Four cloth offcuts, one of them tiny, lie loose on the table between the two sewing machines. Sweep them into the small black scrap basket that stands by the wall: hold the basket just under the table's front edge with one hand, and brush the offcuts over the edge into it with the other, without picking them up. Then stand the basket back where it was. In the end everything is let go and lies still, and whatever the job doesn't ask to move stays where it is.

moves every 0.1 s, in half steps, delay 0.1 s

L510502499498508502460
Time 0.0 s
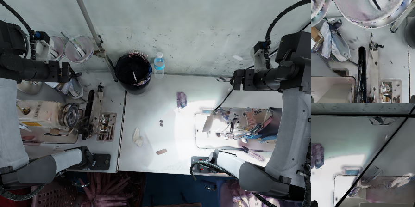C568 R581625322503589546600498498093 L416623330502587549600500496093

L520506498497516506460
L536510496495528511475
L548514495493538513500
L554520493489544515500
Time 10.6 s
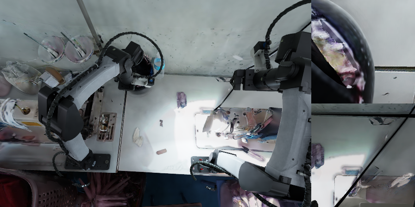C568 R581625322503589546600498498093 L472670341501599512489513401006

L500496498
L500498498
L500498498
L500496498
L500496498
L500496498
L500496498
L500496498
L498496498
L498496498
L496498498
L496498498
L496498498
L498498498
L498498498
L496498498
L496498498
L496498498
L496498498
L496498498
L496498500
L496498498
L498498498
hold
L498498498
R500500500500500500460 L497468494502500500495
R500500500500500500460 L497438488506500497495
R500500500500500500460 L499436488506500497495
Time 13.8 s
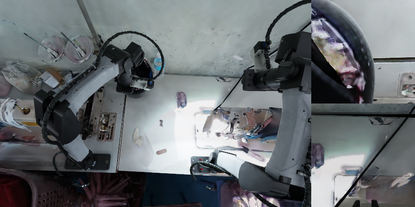C568 R581625322503589546600498498010 L472662333499600510488509401006

L530450437515498486495
L532474433511498489495
L534482432509496489495
L536480434511496487495
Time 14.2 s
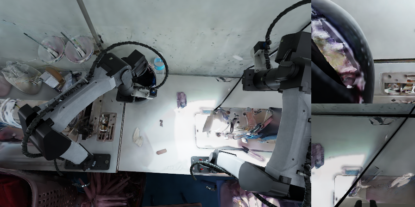C568 R581625322503589546600498498009 L475659319500600509486509401006

L535474446515494485495
L537472446515494485495
L537474444515494485495
L532478457513494487495
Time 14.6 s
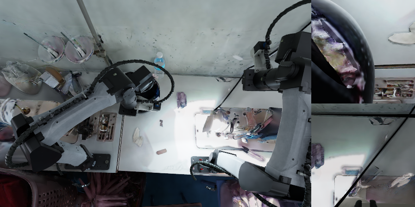C568 R581625322503589546600498498009 L479658306502600510485510402006

L532480453513492487495
L533480449513492487495
L527480463513492487495
L530478455511494485495
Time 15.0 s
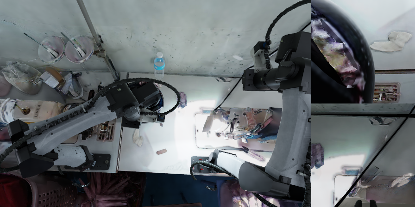C568 R581625322503589546600498498009 L483658294502599510484510402006

L529478451511492485495
L525480465511492485495
L526482455511494485495
L525482451509494485495
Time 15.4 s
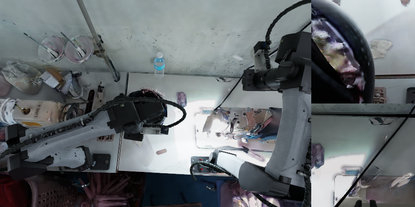C568 R581625322503589546600498498009 L485658285504599510485510402006

L526484439509492485495
L529482429507494485495
L527484429507492485495
L523484431507492485495
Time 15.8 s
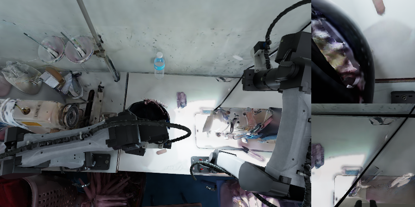C568 R581625322503589546600498498009 L488658272505599510483510402006

L521484430507490485495
L519484430507490487495
L517484430507490487495
L519484430505490487495
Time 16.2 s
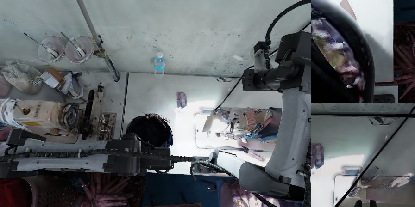C568 R581625322503589546600498498009 L489658257506599508482509402006

L520484460507490487495
R476506496498492500500 L524484457507490487495
R453512491496484500500 L527486447505490487495
R455514490496486500500 L526486457505492487495
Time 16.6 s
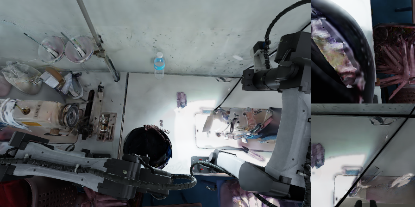C568 R578626323501589545600498502009 L488658247506599508484509402006

R450514485496486498500 L525486445503494488495
R448512483498486498500 L524486439503494488495
R452510487498486498500 L525484447503494488495
R454510486498486500500 L524486435501496488495
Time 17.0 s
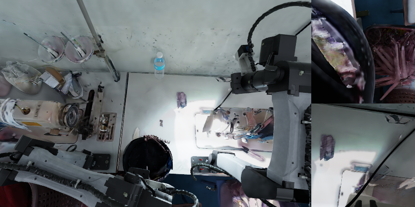C568 R569628321496590542599498513009 L488658236506600507483508402006

R455512488498488498500 L522486434501494488495
R455514488498488498500 L522486438501492488495
R453512489498488500500 L519488428499494488495
R457510490500488500500 L517488426499494488495
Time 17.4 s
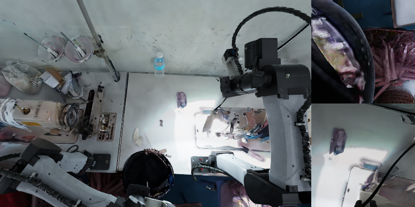C568 R561630319493591540598498522009 L489658225507600506483507402006

R455510490498488500500 L519488424499494488495
R455510490498488500500 L518494418499496490495
R457510490498488498500 L518500416497494490495
R455514490498488498500 L516504414497494492495
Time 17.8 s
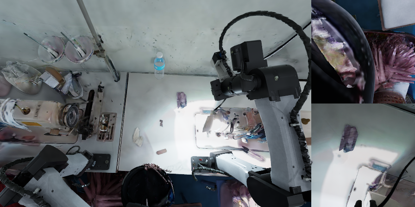C568 R553632317489592538595498531009 L489659212508600505483506402006

R469512493498492498500 L516502436497494492495
R465512493498492500500 L519520446499494492495
R461514494498490498500 L520538454499496492495
R451516493496488498500 L517554452501498492495
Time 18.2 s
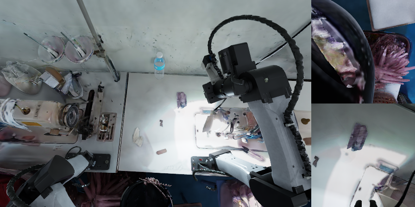C568 R547633316488592536593498538009 L488662202507600504485505401006

R445520491496484498500 L516572462501498494495
R439526490494484499500 L516584476504498496495
R449524491494486499500 L517572488503498494495
R446528487494484497500 L519572492503498494495
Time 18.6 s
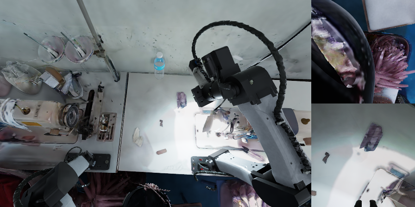C568 R537636313484593532587499548009 L487675199505600506485507401006

R444534481492480497500 L521574492503500492495
R448534479491480495500 L521570492503500492495
R451544473489478495500 L520578494503500494495
R451550467487476493500 L520580494503500494495
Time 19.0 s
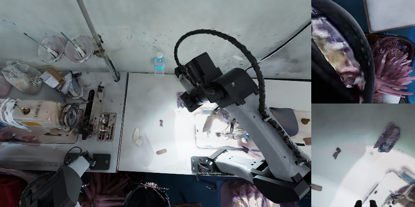C568 R529641310482595526581499559009 L488686198504600507485508401006

R454550464487478493500 L520574496503500494495
R460556458487476491500 L518580496506500495495
R467560453485474491500 L518584496506500495495
R471560449485476491500 L516582498506500495495
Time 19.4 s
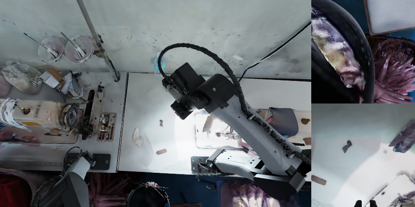C568 R523649303484597518572499569009 L488699198502600509485509402006

R473560446485474491500 L514586499506500495495
R472562444483472492500 L514586501506500495495
R474566442481472490500 L514586499506500495495
R474568440481470490500 L512588501506502497495
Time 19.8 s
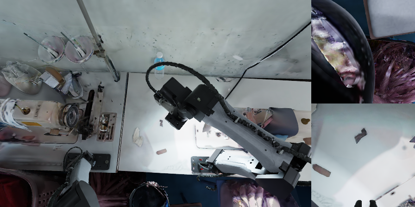C568 R519659295488599509563501578009 L488713198500599510485510402006

R474568438481470490500 L512590503506502497495
R476564440481470490500 L511584505506502497495
R476564438481472492500 L511562527506502497495
R476564438483474492500 L511538547506502495495
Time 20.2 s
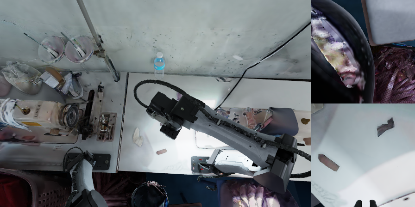C568 R516668288493600500552503585009 L488724198499599512485511402006

R480560440483476494500 L510520559504502496495
R483546451485482495500 L513510553506502495495
R486538459490488497500 L518498544503504494495
R488534463492492497500 L521490534501506492495
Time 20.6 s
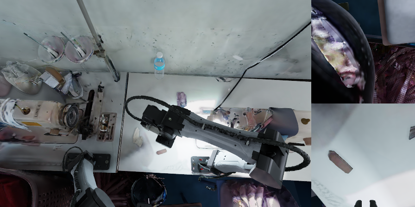C568 R512677280497600494542507591009 L487730207496599513486513402006

R492532465492494497500 L521486534501506490495
R495530468491498495500 L521482534501504490495
R497524472492500497500 L521480528501504490495
R499522474494500497500 L520480522503504490495
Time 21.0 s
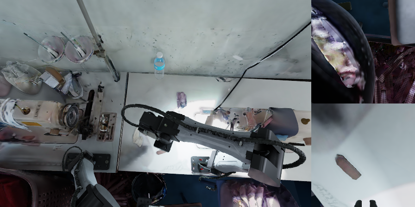C568 R510680276497600493539508592009 L487731211496599512485512402006

R502520476493500495500 L520482520503504490495
R502520476493500495500 L520482522503504492495
R502520476491500495500 L519482526503504492495
R506518477491500495500 L518482522503504492495
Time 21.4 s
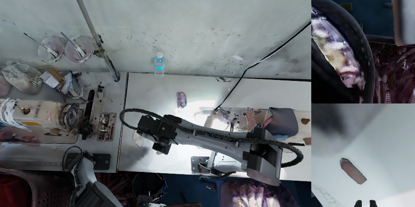C568 R509682274497600493538508592009 L488731213497599512485511402006

R506512481493500495500 L517482514505504491495
R508510483493500495500 L517482508505504491495
R509508485493500495500 L517482506503504492495
R511508487493500493500 L517482506503504490495
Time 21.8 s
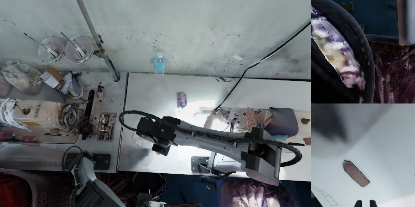C568 R509683274497600492538508592009 L488730214497599512485511402006

R511508487493500493500 L517482506505504491495
R511508487493500493500 L517482506505502491495
R511506487493500495500 L517484506505502491495
R509506487493500495500 L517484506505502491495
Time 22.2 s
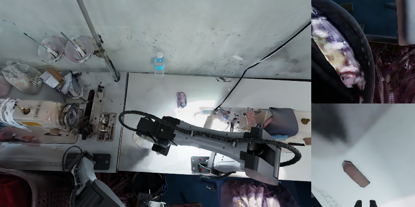C568 R509683274497600492538508592009 L488730214497599512485511402006

R509506487493500495500 L517484506505502491495
R511506487493500495500 L517484506505502491495
R511506487493500495500 L517482506505502491495
R511506487493500495500 L517484506505502491495
R511506487493500495500 L515486507503502494495
R511506487493500495500 L509490507504502496495
R509506487495500494500 L509492507
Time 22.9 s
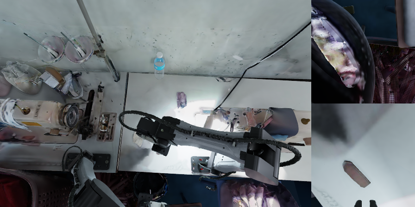C568 R509684273497600491538509592009 L489729214499599512485512402006

R507504489496500496500 L509492507
R507502493 L509492507
R506502495 L509492507
R506500497 L509492507
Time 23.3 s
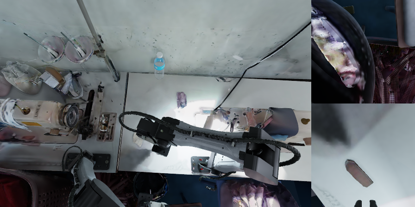C568 R509684272498599490538510592009 L489729214499599512484512402006

R506500497 L507492505
R506500497 L505494506
R506500497 L502498504
R506500497
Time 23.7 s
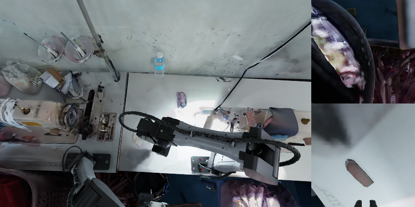C568 R509684272498599490538510592009 L490728215501599513484513402006

R506500497
R506500497
R504500498
hold
hold
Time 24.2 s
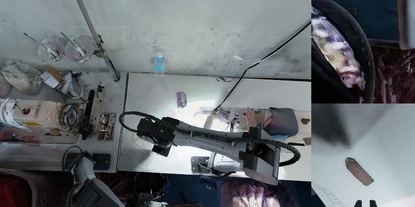C568 R510684272498599490538510592009 L490728215501599513484513402006

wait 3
R500520502
R500544504
R498564504
R492570505
